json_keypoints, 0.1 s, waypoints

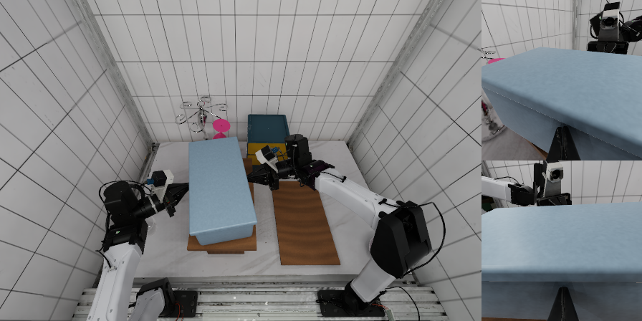R 310 34 274, -21 97 -15, 98 21 -5, 0. L 281 221 278, 60 -80 -10, -80 -60 -5, 0. Camera -48 58 793, 64 0 -76, 0 -100 0
{"right": {"points": [335.6, -81.5, 292.7, 300.7, 32.4, 274.9, 320.2, 36.5, 274.0]}, "left": {"points": [209.4, 316.4, 289.8, 273.2, 215.0, 277.8, 289.2, 226.9, 278.8]}}

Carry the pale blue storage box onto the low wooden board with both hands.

{"right": {"points": [336.1, -76.6, 298.6, 304.1, 38.1, 280.5, 323.8, 41.8, 280.0]}, "left": {"points": [209.0, 312.4, 294.6, 273.1, 211.2, 282.8, 289.1, 223.2, 283.7]}}
